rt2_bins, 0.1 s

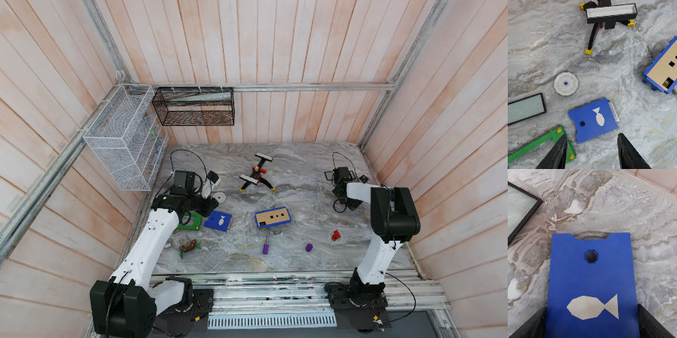R 398 -399 14, 32 -53 -78, -85 -52 1, 78. L 299 213 177, 49 -35 -79, -58 -81 0, 47. Camera -117 59 880, 63 -1 -78, -2 -100 0

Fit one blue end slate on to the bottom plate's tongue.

0 128 128 136 128 128 127 79 128 128 128 128 128 128 126
